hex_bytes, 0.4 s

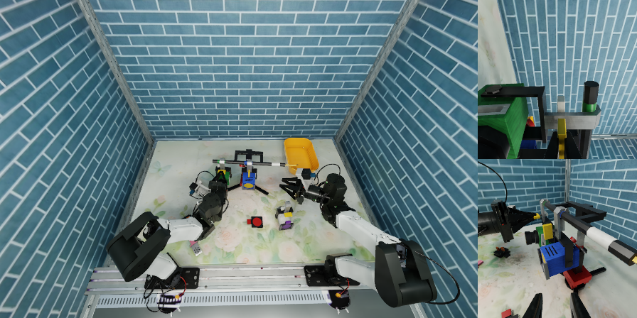R 185 667 423, -90 11 43, 43 0 90, 27. L -69 672 471, 9 -3 100, -1 -100 -3, 7. Camera 877, 1 77 64, 100 -1 0

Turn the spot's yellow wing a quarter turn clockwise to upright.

800800800800800800B548017FD8008037E58E4FFF
